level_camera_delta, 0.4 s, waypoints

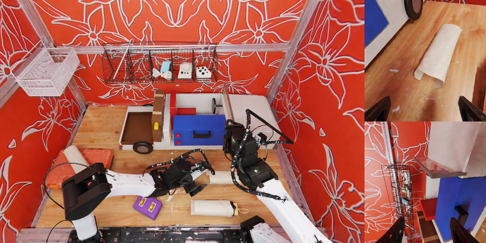R 176 583 458, -2 30 95, 3 95 -30, 61. L 69 796 357, 71 59 39, 41 11 -90, 87. Camera 874, -1 76 65, 100 1 0

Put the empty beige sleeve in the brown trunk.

R533459497503502501501 L553506505486528521500
